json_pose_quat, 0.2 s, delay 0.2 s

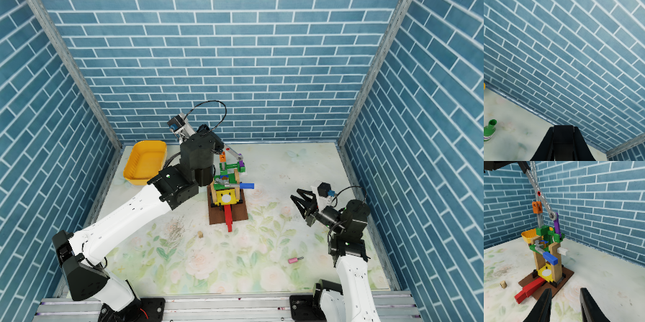R 275 -229 256, 71 71 -6, 71 -71 -2, 29. L 393 58 434, 99 7 -10, 12 -81 57, 18. Camera -126 -45 914, 64 -1 -77, -2 -100 0
{"right": {"position": [0.275, -0.229, 0.256], "rotation": [0.268, -0.677, -0.273, -0.629], "gripper": 0.029}, "left": {"position": [0.393, 0.058, 0.434], "rotation": [0.180, 0.699, 0.249, 0.646], "gripper": 0.018}}

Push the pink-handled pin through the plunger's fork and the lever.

{"right": {"gripper": 0.030}, "left": {"position": [0.387, 0.067, 0.421], "rotation": [0.235, 0.683, 0.287, 0.630], "gripper": 0.000}}
